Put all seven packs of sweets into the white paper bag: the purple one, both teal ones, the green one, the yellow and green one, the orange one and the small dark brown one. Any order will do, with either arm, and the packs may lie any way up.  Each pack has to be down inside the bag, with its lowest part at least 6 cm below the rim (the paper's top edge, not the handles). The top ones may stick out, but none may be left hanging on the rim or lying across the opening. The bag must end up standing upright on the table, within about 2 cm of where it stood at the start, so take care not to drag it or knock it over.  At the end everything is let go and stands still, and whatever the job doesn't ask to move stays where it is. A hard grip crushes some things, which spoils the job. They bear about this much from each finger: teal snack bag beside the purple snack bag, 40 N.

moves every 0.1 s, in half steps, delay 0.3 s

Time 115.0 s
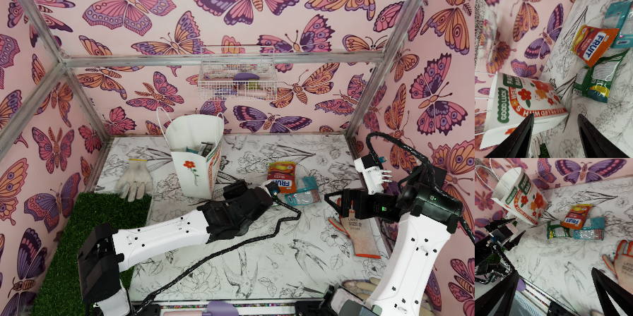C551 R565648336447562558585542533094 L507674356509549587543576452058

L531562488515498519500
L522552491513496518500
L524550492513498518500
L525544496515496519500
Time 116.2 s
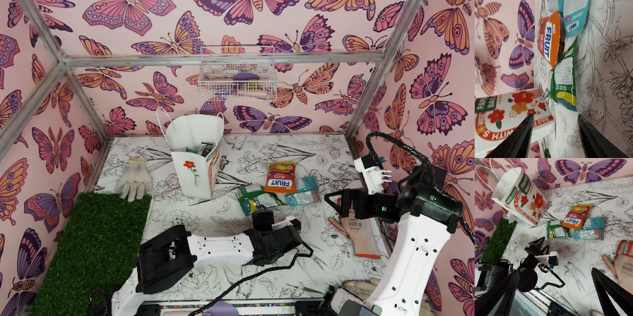C551 R565648336447562558585542533094 L522705352500545589512589455058

L502500507514496508500
L500502508513494507500
L497502509513494507500
L497504509510494507500
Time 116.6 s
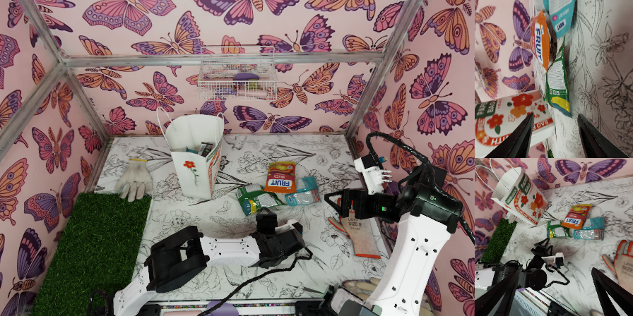C551 R565648336447562558585542533094 L524710353497542591504591458058

L496504507512494508500
L496500507512494505500
L493496504510494504500
L494490503510494501500
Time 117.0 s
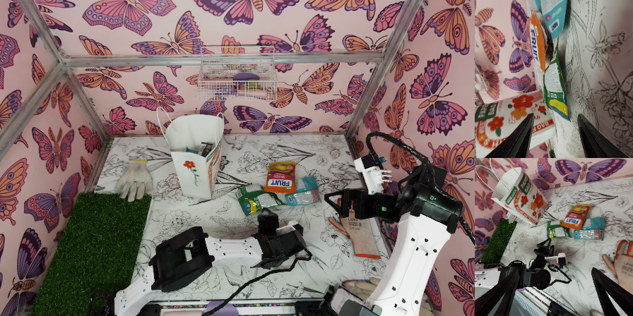C551 R565648336447562558585542533094 L525712354496541591501591459058

L494488503508494500500
L496488502508494500500
L493490502508494500500
L493494502508496500500
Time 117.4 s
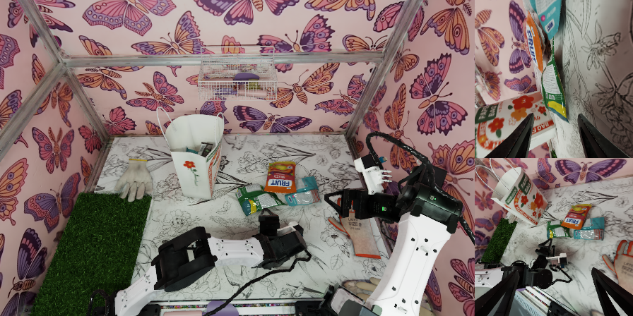C551 R565648336447562558585542533094 L525713354495540591500592460058

L493496502506496500500
L496500499
L494504497
L496506499
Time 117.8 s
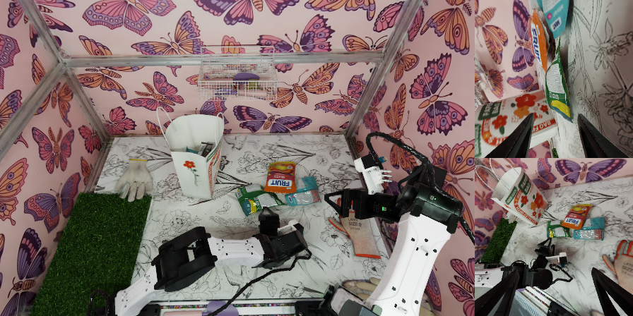C551 R565648336447562558585542533094 L525711355494537593501593463058

L497506497
L497506497
L497506497
L497508497
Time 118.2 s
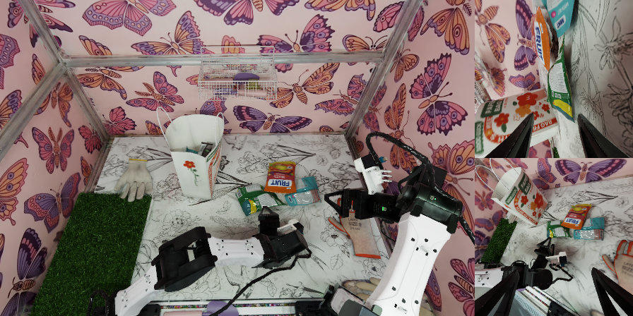C551 R565648336447562558585542533094 L524711355493536593501593464058

L497506497
L499504499
hold
hold
hold
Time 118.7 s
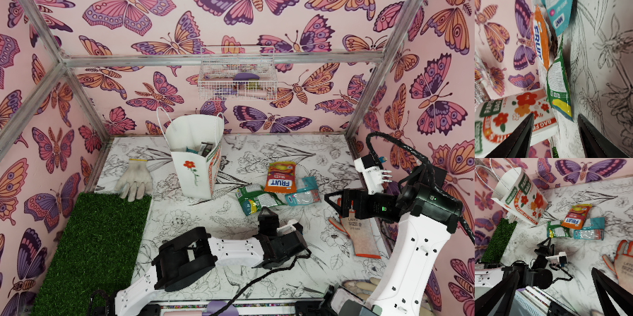C551 R565648336447562558585542533094 L524711355493536593501593464058

L499514516
L498528531
L498532550
L498530564
L502514554
L507500548498504496500
L513498542497506497500
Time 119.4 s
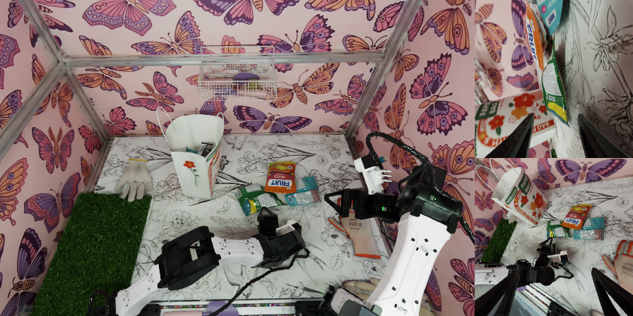C551 R565648336447562558585542533094 L522717360491536593500593464058

L514498543497508497500
L513498542497506497500
L513500539497506497500
L515500533496506496500
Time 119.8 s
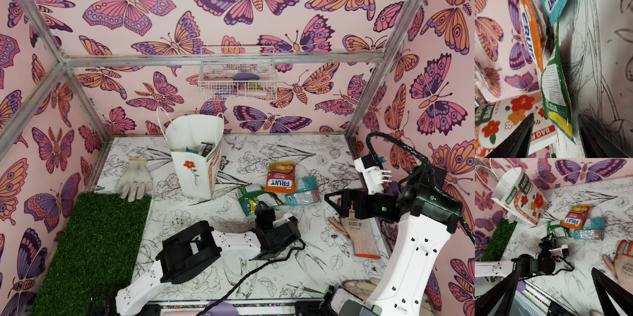C551 R565648336447562558585542533094 L521717365490535593500594465058

L514500532496506496500
L513500534496506496500
L511500535497506497500
L511500532497506497500
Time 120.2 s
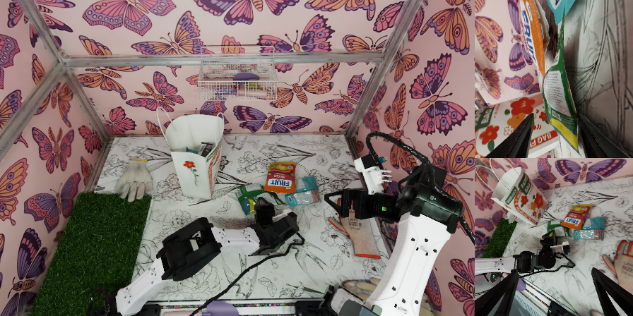C551 R565648336447562558585542533094 L522717369491535593500593464058

L512500525497506497500
L512500519497506497500
L512500517497506497500
L512500517497504497500
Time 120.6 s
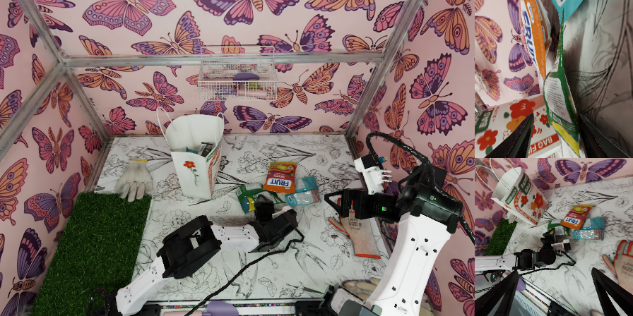C551 R565648336447562558585542533094 L522717371491535593500593464058

L512500517497504494500
L509500514497504494500
L506500505
L506500503
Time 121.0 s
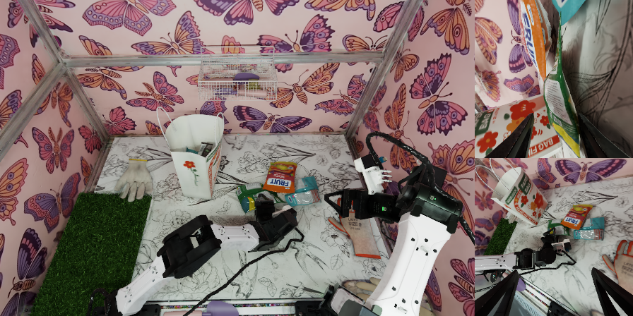C551 R565648336447562558585542533094 L522717372492536593500593464058

hold
hold
hold
hold
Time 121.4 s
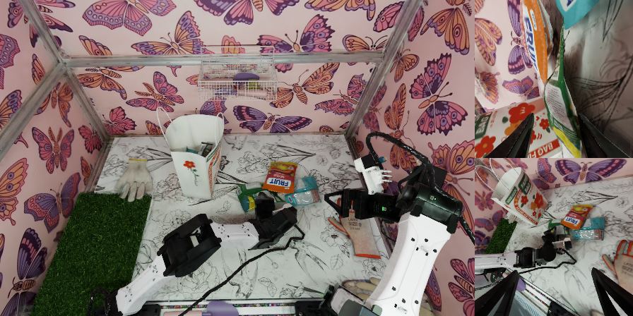C551 R565648336447562558585542533094 L523717373493537593501593463058

hold
L501500499500500500494
L501500499500500500494
L499498499501500501488
L499496499501498501488
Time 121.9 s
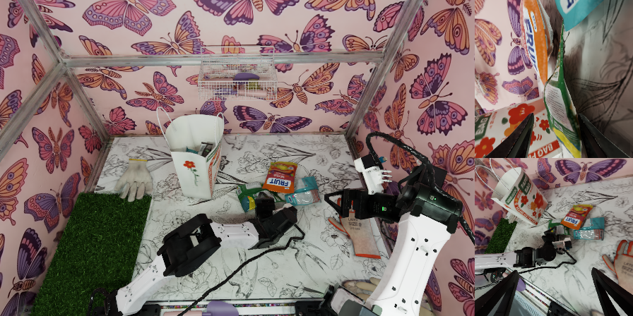C551 R565648336447562558585542533094 L523717373494537593501593463056

L496494499501498501488
L497492500503498500488
L497490500503498500488
L497490500503498500488
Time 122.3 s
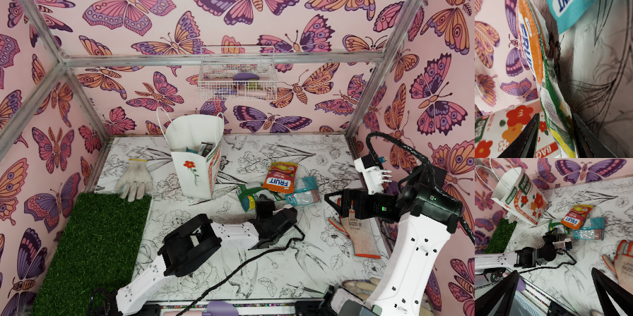C551 R565648336447562558585542533094 L523718373494538592500592462040

L497490500503498500488
L497490500503498500488
L497490500503498500488
L499490501503498500488
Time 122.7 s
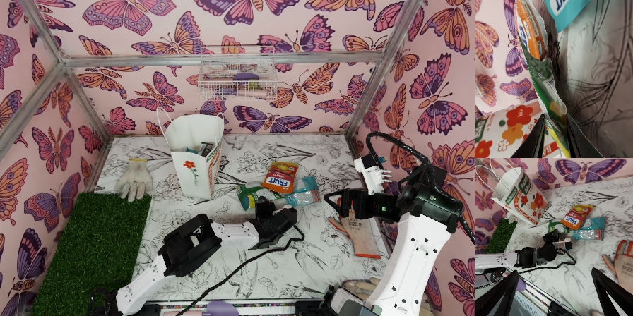C551 R565648336447562558585542533094 L523718373494538592500592462025

L500492500503498500489
L500492500503498500490
L500494500501500499490
L500494500501500499494
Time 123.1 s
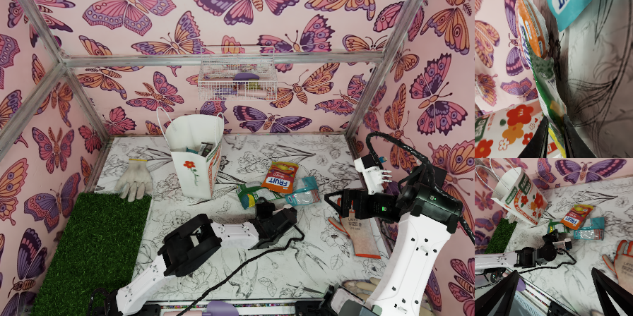C551 R565648336447562558585542533094 L523718373494538592500593462018

L500494500501500499494
L501480487503496494494
L499466475503492491504
L497440459505486483500
